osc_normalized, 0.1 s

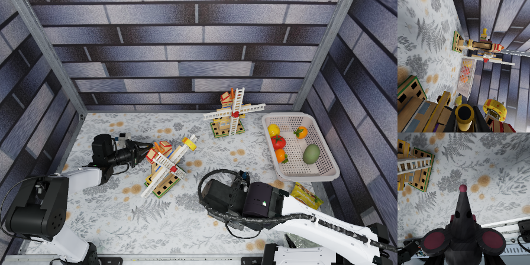R 122 -123 219, 37 21 -91, -34 -88 -34, 41. L 401 138 147, 53 -81 -26, 20 -17 96, 18. Camera -120 -59 874, 64 0 -77, 0 -100 0

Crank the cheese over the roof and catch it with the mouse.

[-0.043, 0.102, -0.019, 0.039, -0.080, 0.016, 1.00, 0.009, -0.008, 0.013, 0.000, 0.000, 0.000, 1.00]
